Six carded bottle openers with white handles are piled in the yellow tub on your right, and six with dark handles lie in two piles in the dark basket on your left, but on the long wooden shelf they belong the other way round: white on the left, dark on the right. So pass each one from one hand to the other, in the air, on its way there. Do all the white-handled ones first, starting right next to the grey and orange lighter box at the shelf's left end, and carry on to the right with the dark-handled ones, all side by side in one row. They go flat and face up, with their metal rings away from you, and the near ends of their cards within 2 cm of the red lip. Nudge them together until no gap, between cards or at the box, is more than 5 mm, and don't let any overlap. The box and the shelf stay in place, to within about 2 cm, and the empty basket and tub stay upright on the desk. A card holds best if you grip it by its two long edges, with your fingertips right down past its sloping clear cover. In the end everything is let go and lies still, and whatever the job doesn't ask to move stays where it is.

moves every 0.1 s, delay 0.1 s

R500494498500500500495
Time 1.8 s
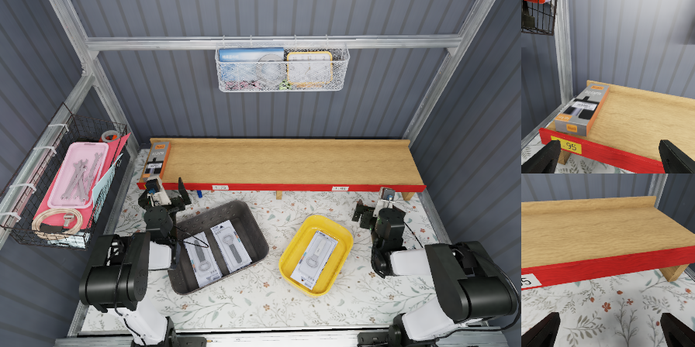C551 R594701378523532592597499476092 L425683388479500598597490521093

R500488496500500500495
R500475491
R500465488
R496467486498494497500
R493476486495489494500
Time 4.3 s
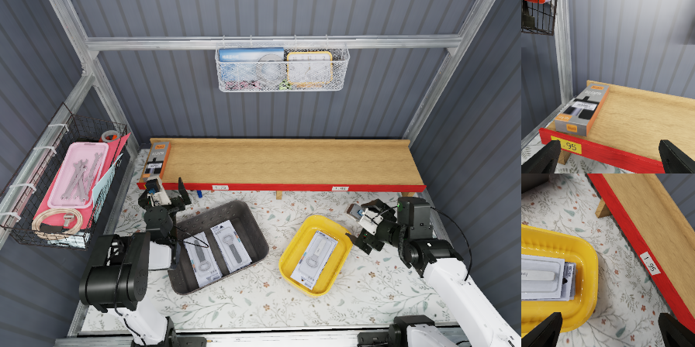C551 R566684354456562565551458575088 L425683388479500598597490521093

R478503478493473488500
R480503478493473488500
R480503477493473488500
R480502477493473488500
R480502476493473488500
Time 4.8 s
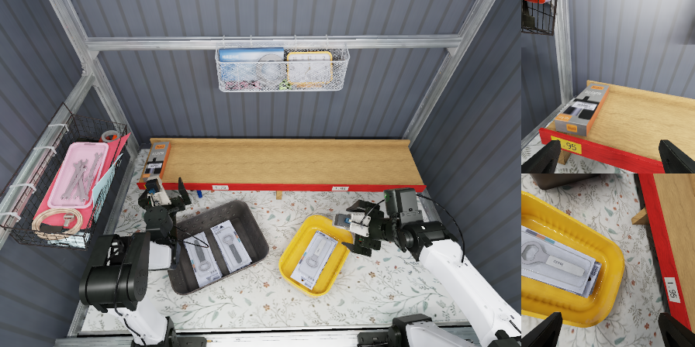C551 R558685349450574545519458589088 L425683388479500598597490521093

R482503476492474487500
R483504476492474487500
R485504476492475486500
R486504476492476486500
R486504475492476485500
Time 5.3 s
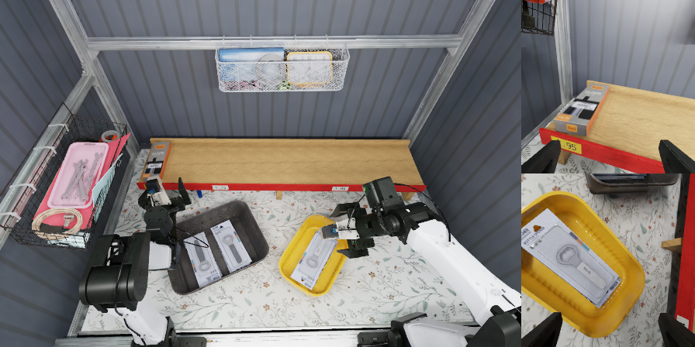C551 R549685343450583524484464592088 L425683388479500598597490521093

R487504475492476485500
R488504475492476485500
R489504474492476485500
R489504474492476484500
R488504473492476484500
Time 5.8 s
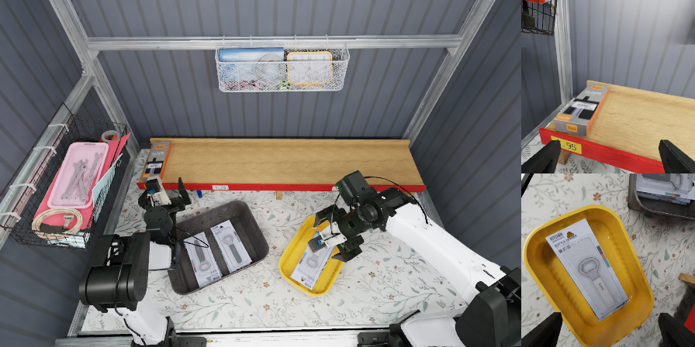C551 R540686338459591506453473584088 L425683388479500598597490521093

R489504472491476484500
R496503477493483487500
R499503479493485488500
R500502480493487489500
R497502480493486489500
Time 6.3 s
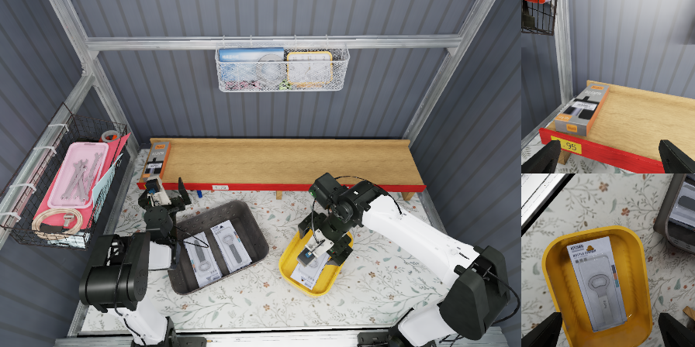C551 R534687332471596493431484571088 L425683388479500598597490521093

R499502483494490491500
R502502484494491492500
R503501485495492492500
R501501485495492492500
R501502485495492492500
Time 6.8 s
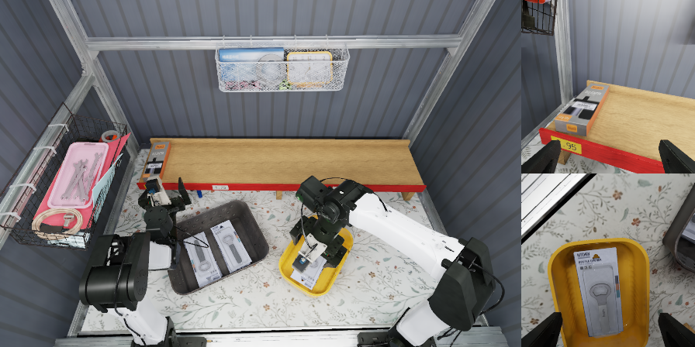C551 R530688329478597488423490563088 L425683388479500598597490521093

R502503486494493492500
R503504487494493493500
R504503488495494493500
R506501489495496494500
R507499490496497495500
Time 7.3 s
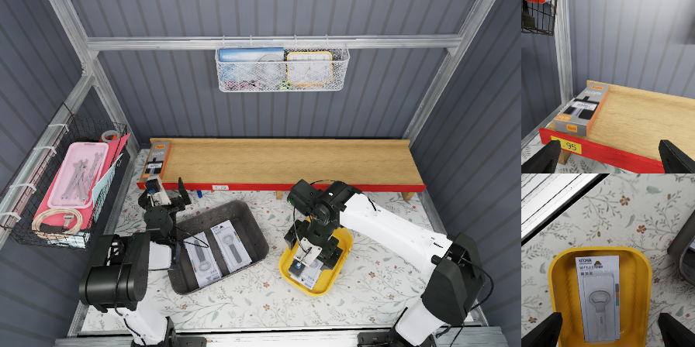C551 R528690327483597486419494559088 L425683388479500598597490521093

R507499491496497495500
R507499491496497495500
R507499491496497496500
R506499491496498496500
R506500493497499497500
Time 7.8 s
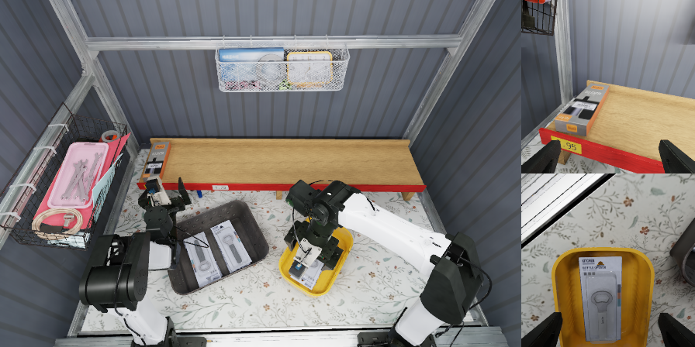C551 R529690326485598484418496557088 L425683388479500598597490521093

R503500495498499498500
R502500498
hold
hold
hold
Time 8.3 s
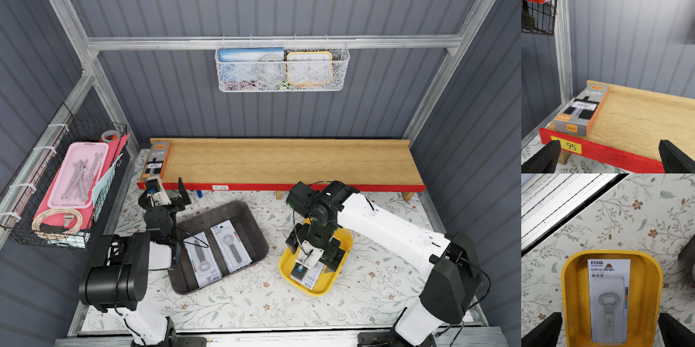C551 R530690324487597481417500556088 L425683388479500598597490521093

hold
R499504500
R499508498
R499518496
R499528493
R498534494
R495533497
R493526501503501503500
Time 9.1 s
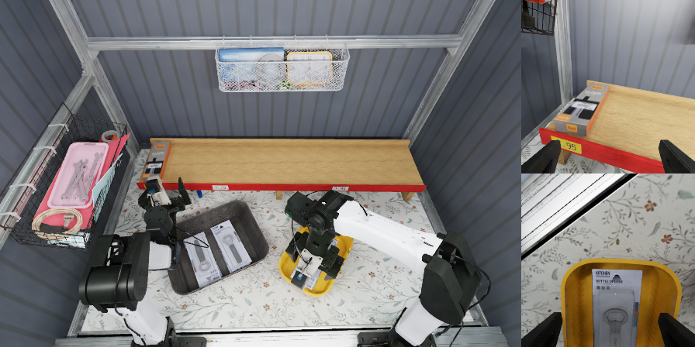C551 R531698321490597479416503555088 L425683388479500598597490521093

R493523502503501503500
R494521502502502503500
R496520501
R496518500
R496516500
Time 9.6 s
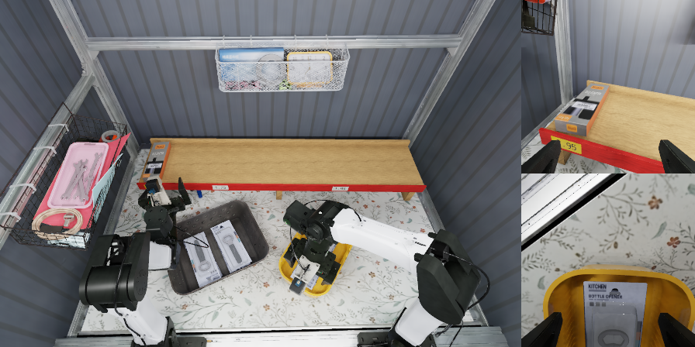C551 R530705321488597481416501554088 L425683388479500598597490521093

R497515499
R498514498
R498514498
R498514497
R499512497
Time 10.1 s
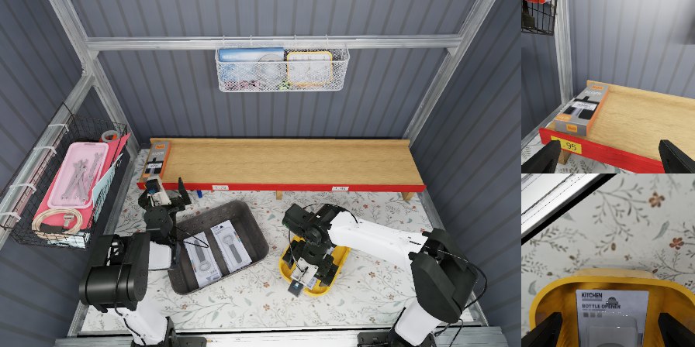C551 R529709321487597481416500554088 L425683388479500598597490521093

R499510498
R499507498
R500506498
R500506498
R501506498
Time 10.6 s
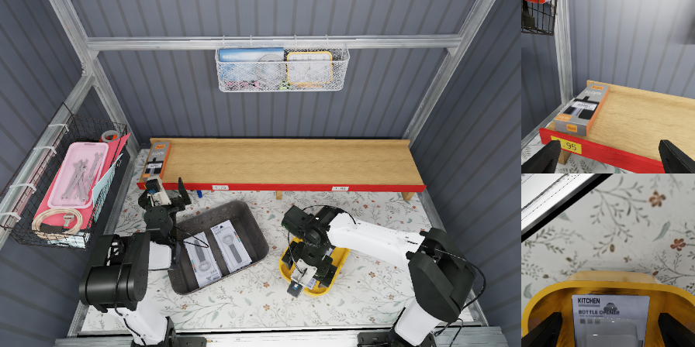C551 R528710321487597482416499555088 L425683388479500598597490521093

R501504498
R500502499
hold
hold
hold
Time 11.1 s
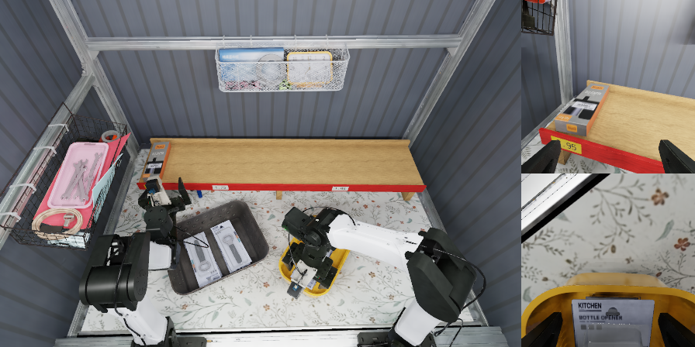C551 R529711321487597482417499556088 L425683388479500598597490521093

hold
R500500499500499500466
R500500499500499500466
R500500499500499500482
R500500499500500500488
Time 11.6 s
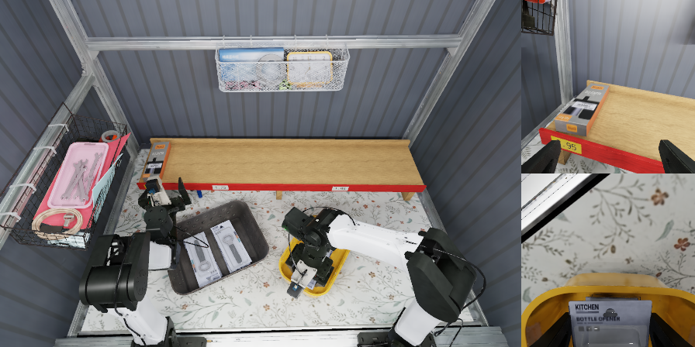C551 R529711321487597482417499556067 L425683388479500598597490521093

R500500499500500500488
R500500499500500500488
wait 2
R500496500
R500493500
R500484500500502500490
R500475500499505500490
R499468502498513501490
R499465504498519503490
R500466507498524504490
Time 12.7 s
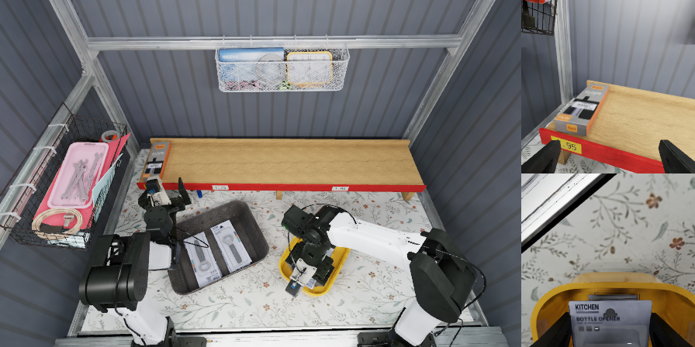C551 R528708320487597480420501560067 L425683388479500598597490521093

R500467509497527504490
R500470514497529503490
R499472516497530504490
R499476517497530504490
R499477519497530504490
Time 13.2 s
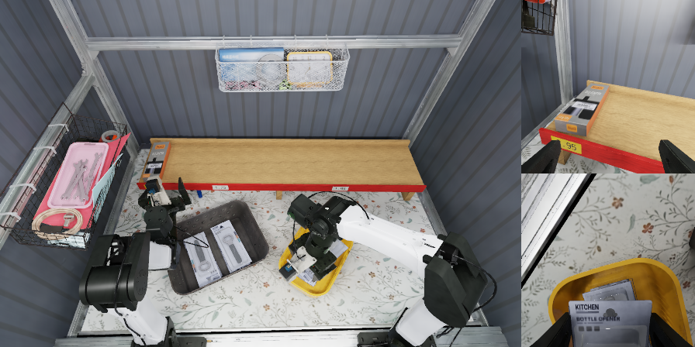C551 R528700324478596482442503581067 L425683388479500598597490521093

R498478521498530505490
R497479522498530505490
R497482523498530505490
R496482525499530506490
R494483527500530506490
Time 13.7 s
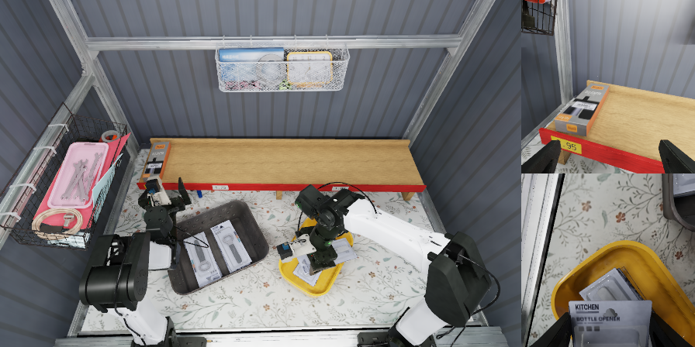C551 R529698329472595484473508596067 L425683388479500598597490521093

R494484528501530507490
R493484528502530507490
R492484529502530507490
R492484528501530507490
R493485528501530507490
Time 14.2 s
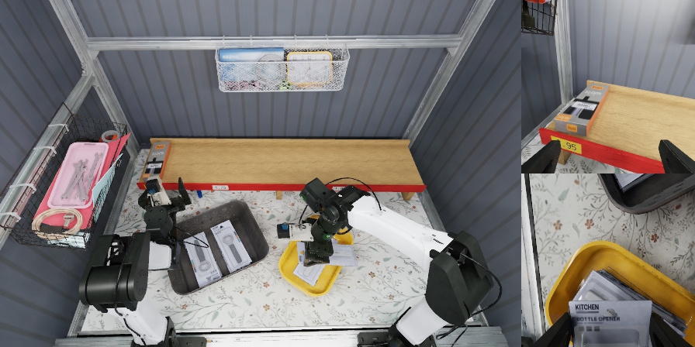C551 R529697335466594491506512599067 L425683388479500598597490521093

R492485529501531507490
R492485529502531507490
R491486529501531506490 L501500498
R492486529502531506490 L503500496
R493487530502532505490 L510499486
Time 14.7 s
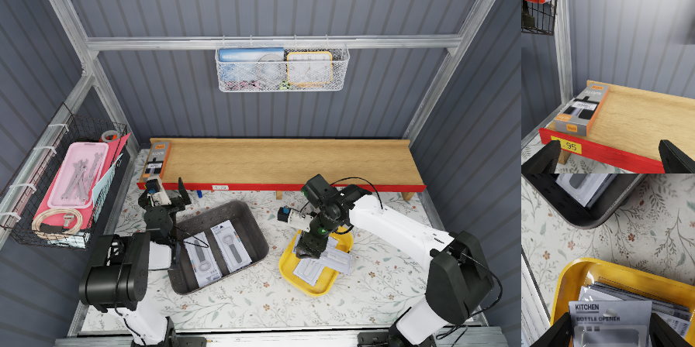C551 R527696341462592498539518591067 L425683388479500598597490521093

R493487532502532505490 L518499476
R493488530503529504490 L524495467499501501500
R493488529503526504490 L525490464499502503500
R493488528504524504490 L523491463497501504500
R492488529504523504490 L523497463493502506500
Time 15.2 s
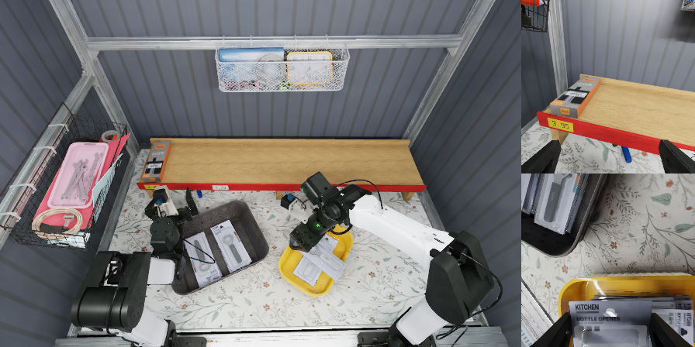C551 R526696346461592507565522573067 L433682377483502598598490517093

R491488529504522504490 L524505463489503508500
R490488528504521504490 L523509463487503509500
R490489525505516503490 L516515472487502509500
R490488525506516503490 L516519473484502510500
R489488526506517503490 L518522471482502511500
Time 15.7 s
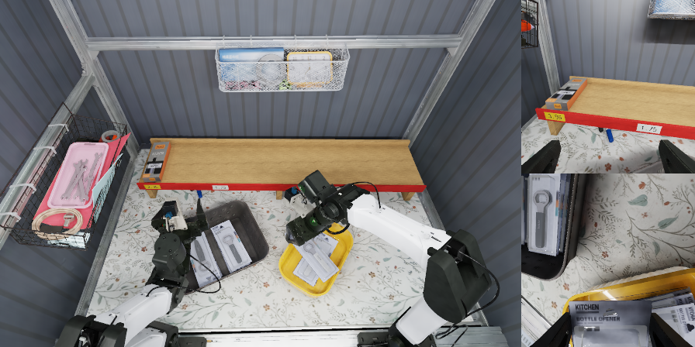C551 R525696349463592512579525556067 L444677364489504599599496511093

R489487527505519504490 L525519465482504512500
R490487526506516504490 L516518472485502511500
R490487526506516504490 L515521474483501512500
R489487526506517503490 L518518474482501513500
R487487527505519503490 L526511470483503513500
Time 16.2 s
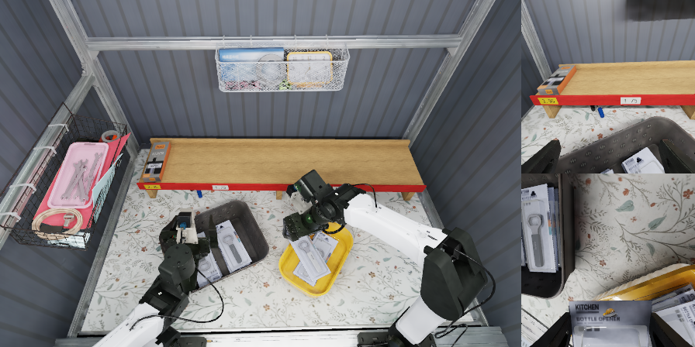C551 R524696352465592517588526541067 L454680352497518598600507502093

R489487526506515503490 L515504477488501510500
R490487526506516504490 L512504478488499510500
R490487526506517504490 L514507477487499510500
R488486527506519504490 L525503472487502510500
R489486526506515504490 L515502479490500508500
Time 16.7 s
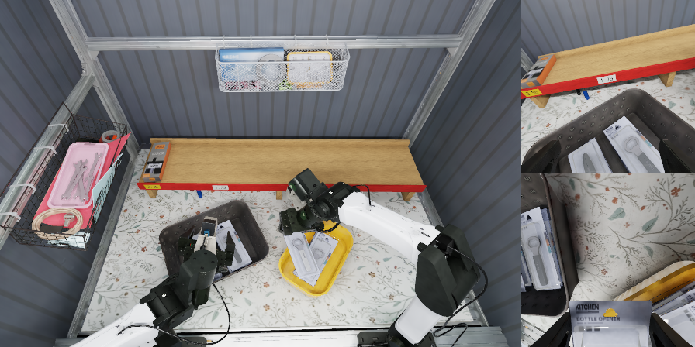C551 R522696354468592520593527524067 L467680342504532595598517490093

R489486526506516504490 L512504480490498509500
R489487527506517503490 L514504480489498510500
R488487528505519503490 L525500476489501510500
R490487525506516503490 L515499483492499507500
R490487525505518503490 L513503484492499508500
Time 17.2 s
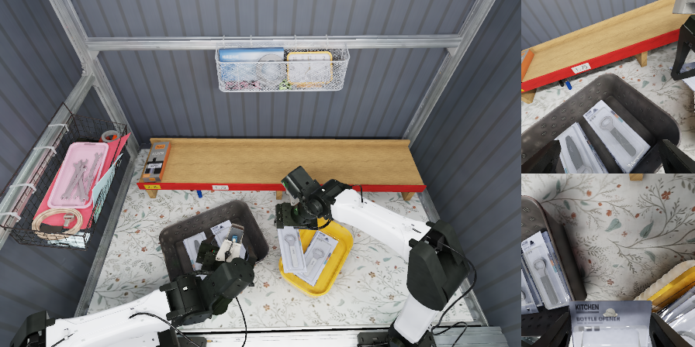C551 R519695358471592524596528508067 L481681334508546588594525479093

R490488525505520503490 L515502483493499508500
R488488526505520503490 L520499484494500507500
R489489526504521502490 L521501488494501507500
R490488525504521502490 L515503493495500506500
R491488525504520502490 L515503496495500506500
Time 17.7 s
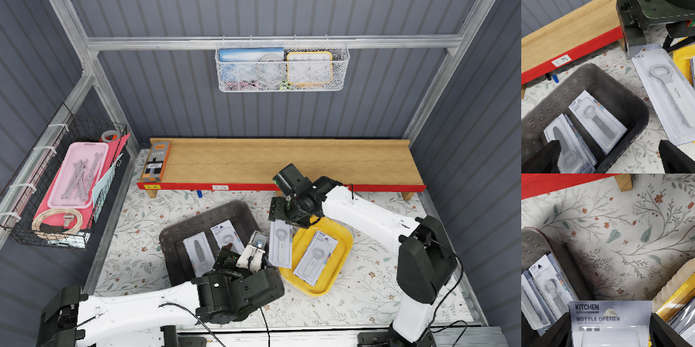C551 R515695362474592528595530488067 L491683328506555583591531473093

R493489522504517502490 L514504499496501505500
R495490520504515501490 L510505502496501504500
R496490519504513501490 L507505504497501503500
R496490518505511500490 L507503505497501503500
R497490516505508500490 L506501506498501502500
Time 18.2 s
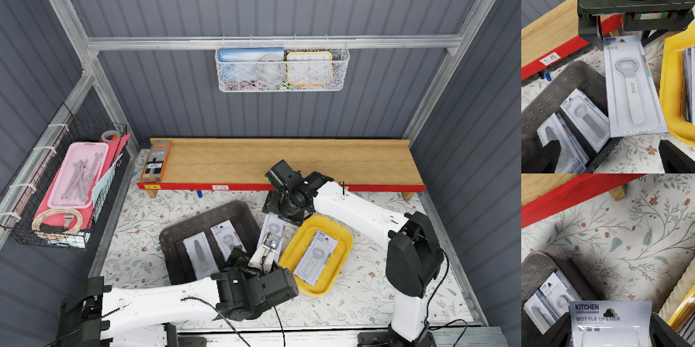C551 R513694365478593530591530472067 L496686328505560580589533470093

R497490516505507500490 L505500508
R497490516505507500490 L503500508499501502500
R497490516506507500490 L502501509499501503500
R497491516506506500490 L502501509499501503500
R498491514506505500490 L502499507
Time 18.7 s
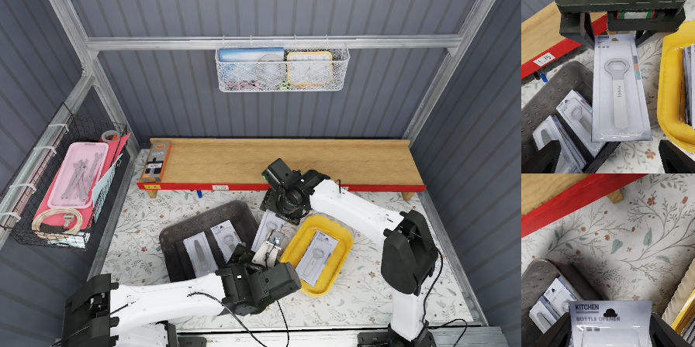C551 R512694366480593531589530467067 L498687330505562578589534468093

R498490515506504500490 L501498505
R499490514506503500490 L501496503
R498490514506503500490 L500496503
R499492512506502501490 L500496503
R499495509504501501490 L499496503
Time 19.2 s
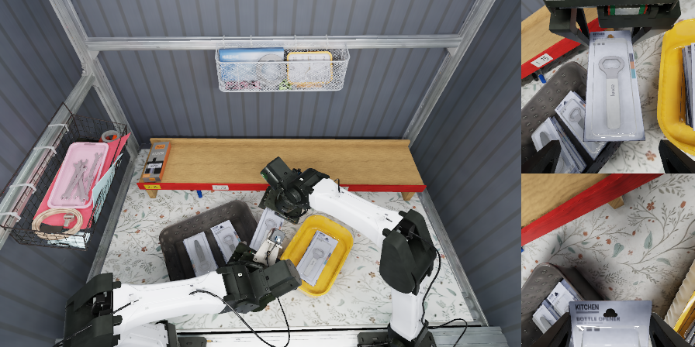C551 R512693368481592533589530465067 L498688331505562578588534467093

R499497506 L499497502
R499498504 L498500501
R499498503 L498501500
R499499502 L498501500
R500499502 L498500500
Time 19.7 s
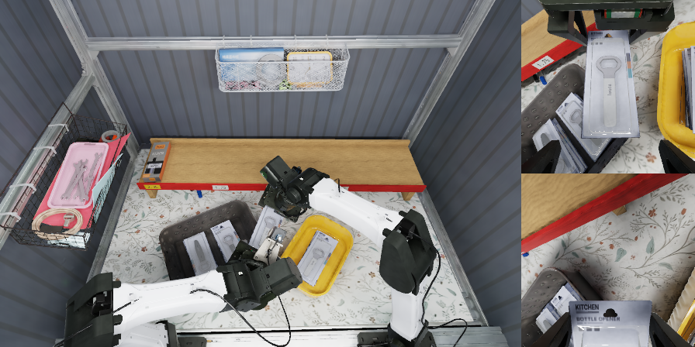C551 R511692369481591536588532465067 L499687331505562578588534467093

hold
hold
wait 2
L501502504
L501506508501499499500
L503510514
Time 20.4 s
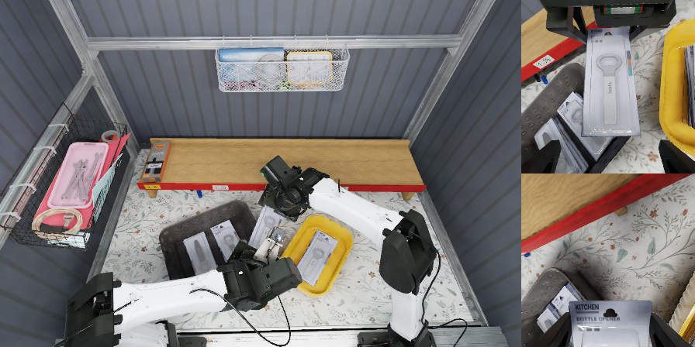C551 R511692369481591536588532465067 L498687332504562578588535468093

L504512516501499498500
L504515514
L504515511
L505514508
L505512507
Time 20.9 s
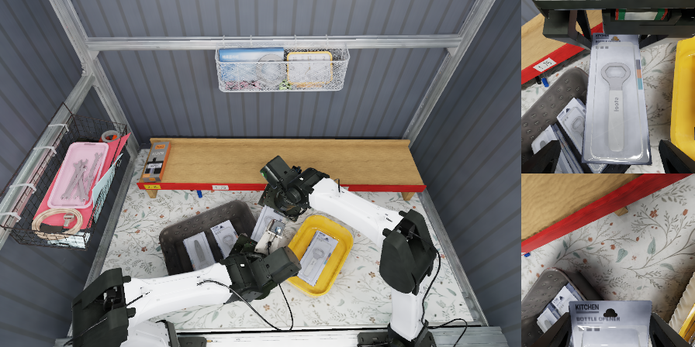C551 R511692369481591536588532466067 L498689338502561579589535471093

L504512505
L504512505
L503513505
L503513504
L502511502
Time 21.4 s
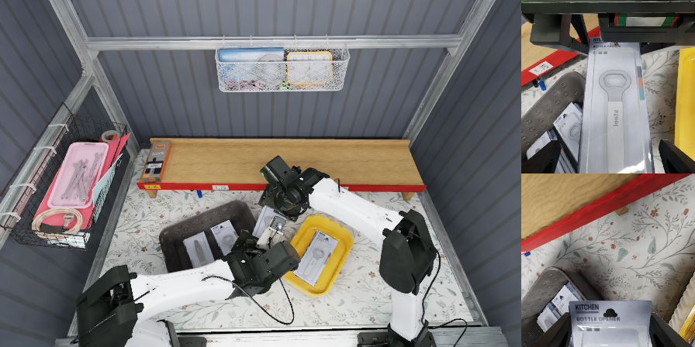C551 R511692369480591536588532466067 L499691341502561579589535471093

L502509499
L502508498
L502508497
L501509497
L501507498
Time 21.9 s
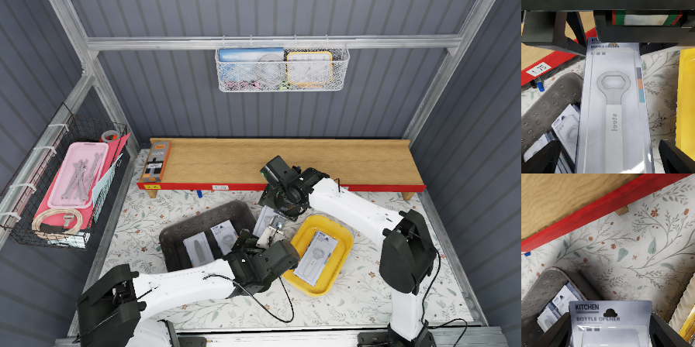C551 R511692369480591536588532466067 L500692342503561579589535470093

L501505498
L502502499
L501500500
hold
hold
